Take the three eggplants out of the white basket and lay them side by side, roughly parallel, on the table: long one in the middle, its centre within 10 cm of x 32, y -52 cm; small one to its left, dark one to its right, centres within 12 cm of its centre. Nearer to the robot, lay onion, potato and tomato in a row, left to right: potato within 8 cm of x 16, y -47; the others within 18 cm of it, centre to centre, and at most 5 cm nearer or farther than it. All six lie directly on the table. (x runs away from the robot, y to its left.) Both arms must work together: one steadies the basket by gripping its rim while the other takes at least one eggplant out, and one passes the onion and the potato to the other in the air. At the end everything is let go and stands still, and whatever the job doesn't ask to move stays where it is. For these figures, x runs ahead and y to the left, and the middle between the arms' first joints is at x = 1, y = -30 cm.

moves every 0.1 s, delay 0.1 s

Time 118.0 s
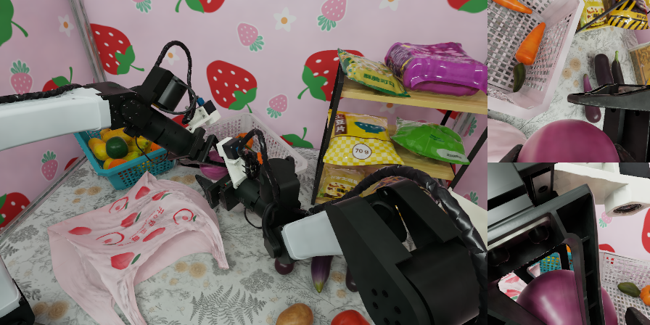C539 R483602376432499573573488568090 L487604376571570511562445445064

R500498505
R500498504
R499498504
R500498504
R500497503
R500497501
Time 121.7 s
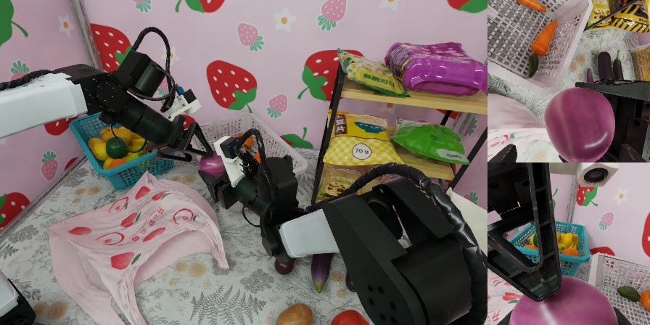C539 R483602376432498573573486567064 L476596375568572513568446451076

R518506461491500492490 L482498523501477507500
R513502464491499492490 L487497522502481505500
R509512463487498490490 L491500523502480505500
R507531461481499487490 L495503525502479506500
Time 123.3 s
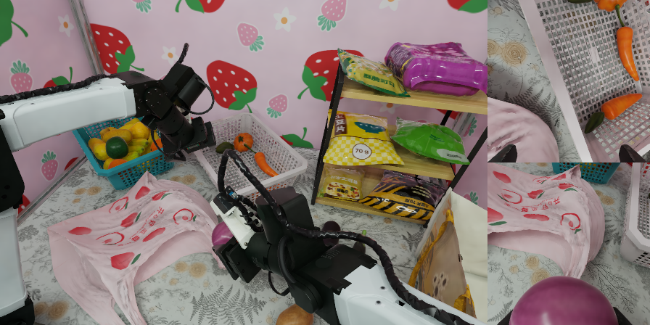C539 R492616337443555561568489573064 L472611397522587544594469514076

R507524467483502488490 L497506518501481507500
R507525466482502488490 L495510518500480508500
R509528464481503487490 L492513518499478510500
R507524469484502489490 L493508516500482508500
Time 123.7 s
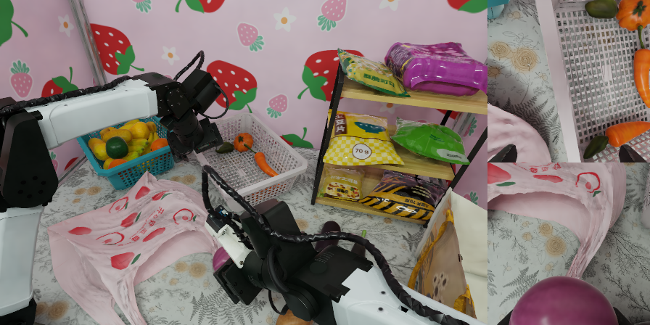C539 R493623328450569553567492574064 L473615403509588546592474531076

R508532471482503487490 L491509510499485508500
R509537474481503485490 L488507504499487508500
R507531478483503488490 L491501505500490506500
R507530484485502490490 L492500502500493505500
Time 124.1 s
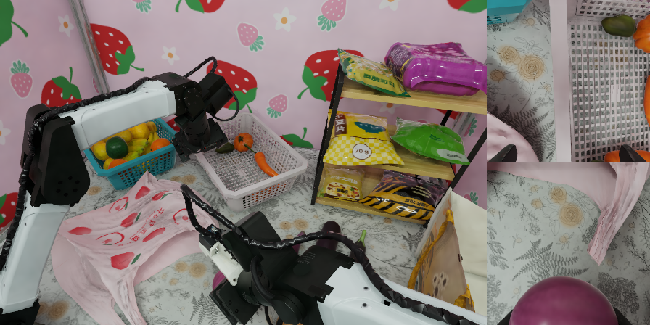C539 R493631321459581542566495575064 L473619408498589546587479544076

R507526490488502492490 L492500499500496505500
R505526493489502492490 L493499499500498504500
R503523492490501493490 L495498500501498504500
R502515494492501496490 L496498500501499503500
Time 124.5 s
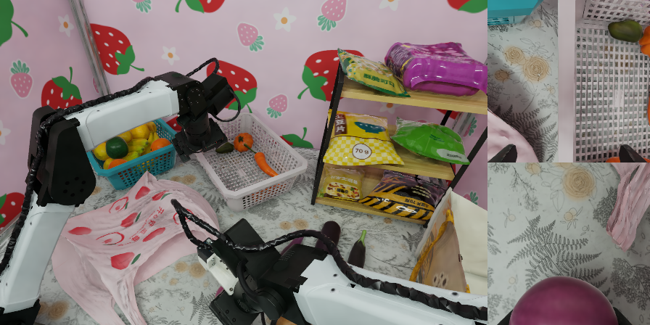C539 R494640319468589533567497575064 L472619408495589545586481547076

R501511495495501498490 L497499500501499503500
R501509495496501499490 L497500500
R501511495497501499490
R503513493496500499490
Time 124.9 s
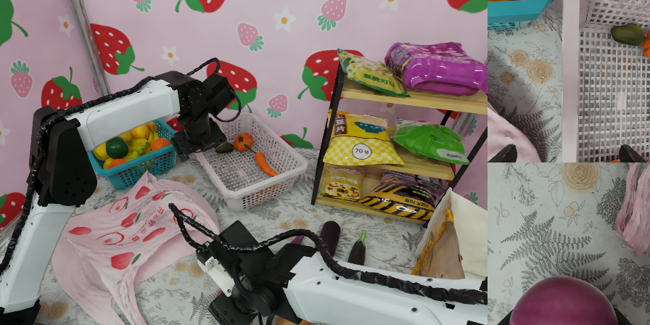C539 R494642319469590531567497574064 L471619408493588546586482548076

R504516491496500499490
R506519490495500498490
R508518489495500497490
R507515489495500497490
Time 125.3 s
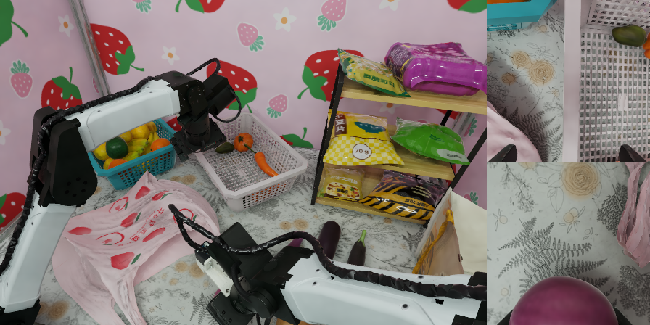C539 R493644320468589533567497574064 L471619408492588546586483548076

R508512489495500497490
R508511488495500497490
R508512488495500497490
R509512488495500497490
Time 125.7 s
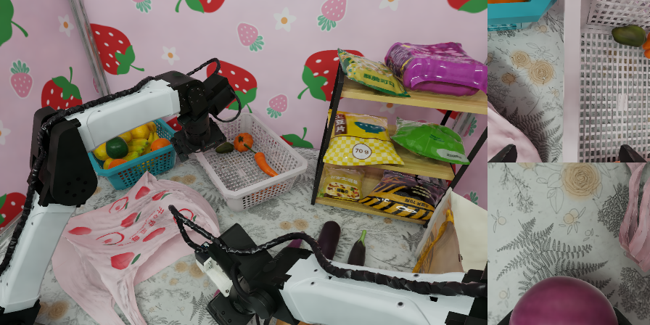C539 R493644320468589533567497574064 L471619408492588546586483548076

R507510489495500497490
R505506492496500498490
R503504494497500499490
R504504495497500499490
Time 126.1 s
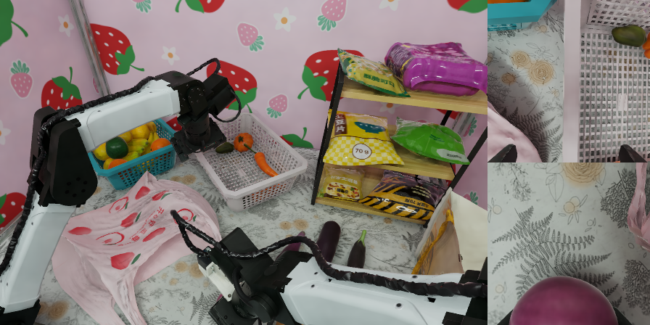C539 R494646319469590531567497574064 L471619408492588546586483548076

R503504494497500499490
R503504494497500498490
R503504494497500498490
R504504495497500498490
R504503496
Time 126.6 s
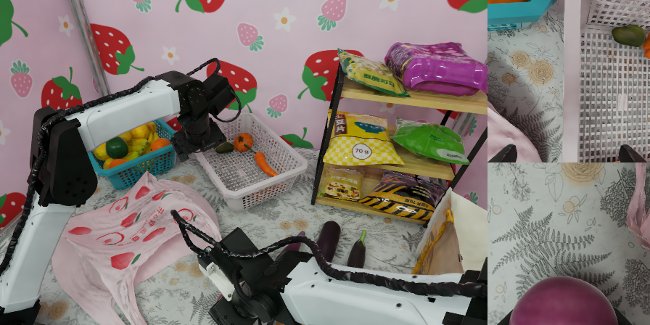C539 R494646319469590531568497574064 L471619408492588546586483548076

R504503495
R503503495
R503503496
R502502497
R502502497
R502502497
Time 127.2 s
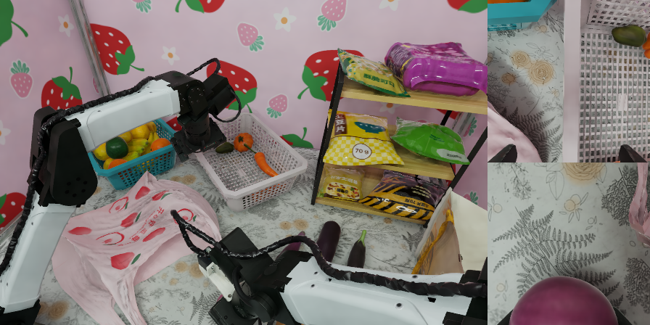C539 R494646318469590530567498574064 L471619408492588546586483548076

R502502498
R502502499
R501502499
R501502499
R501502499
R501502499
R501502499
R501502499
R502502500
R502502500
R501502500
R501502499
R501502499500500500514 L501500500500500500474
R501502499500500500513 L501500500500500500474
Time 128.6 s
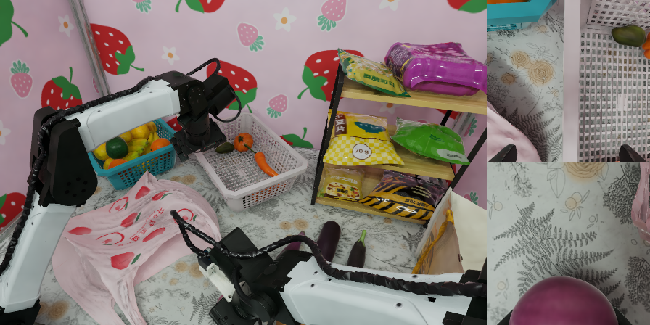C539 R494646318470591530567498574065 L471619408492588546586483548070

R500501500500500500510 L500500500500500500487
R490490510506500505500
R484484517509500508500
R484484517509500508500
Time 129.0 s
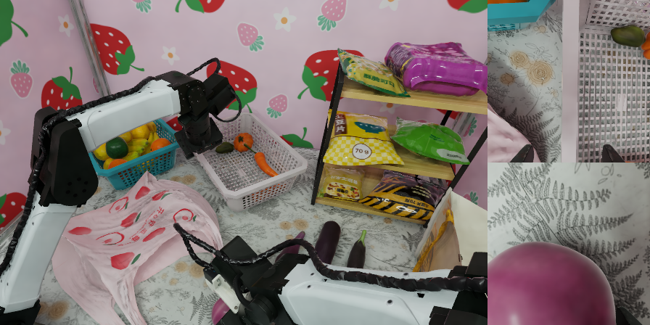C539 R499651313477595522567499574076 L471619408492588546586483548051

R487476516508501507500 L499506502
R490469512507500506500 L498512506
R494458508505500504500 L497521510
R500454502503500502500 L497529513
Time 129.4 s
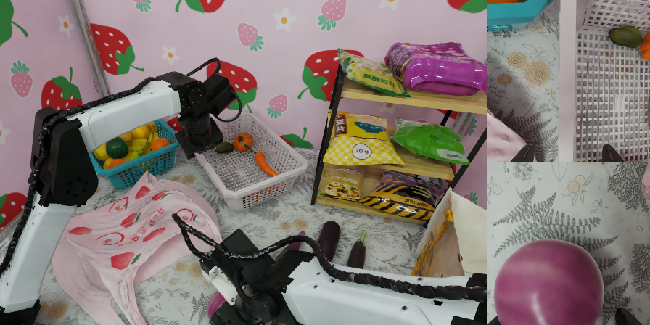C539 R496645316471592528567499574076 L471619409493588547586481548051

R504457497 L496532515499502501500
R511463493 L496528514
R516471490498500496500 L497521510
R517477490497500496500 L499514508
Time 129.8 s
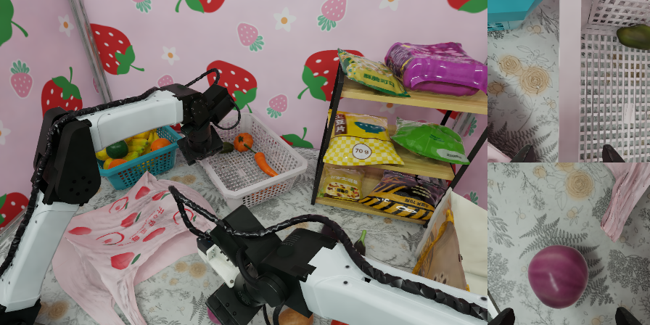C539 R495631317468590531567499574076 L471627412492588546586482547051

R515480492498500497500 L499511505
R513483494499499497500 L497512504
R509487495 L496512502
R507488497 L495512501
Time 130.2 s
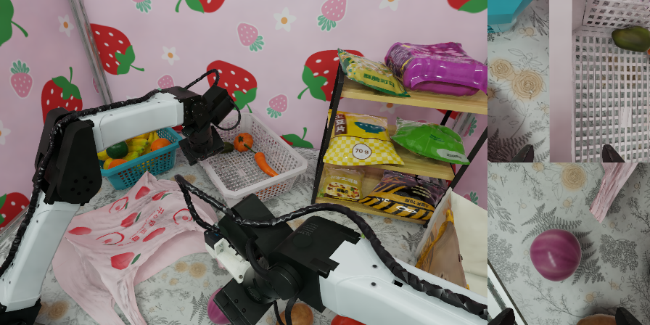C539 R499625315470591530568499573076 L471628414494588548586481546051

R505489498 L495510500
R504488499 L495509500
R503487499 L495508500
R504486499 L495508500
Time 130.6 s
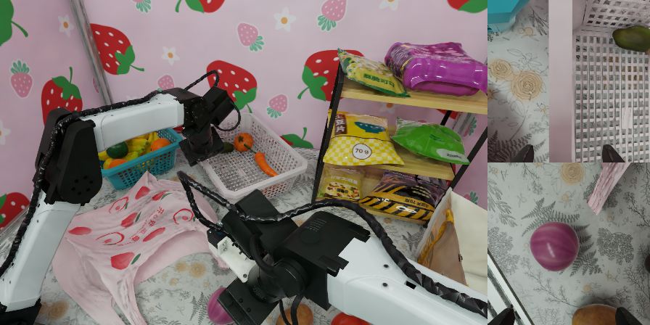C539 R501623314471591529568498573076 L471629414494588548587481546051

R504487500 L496507500
R502490500 L498504500
R500493500 L500502500
R499495500
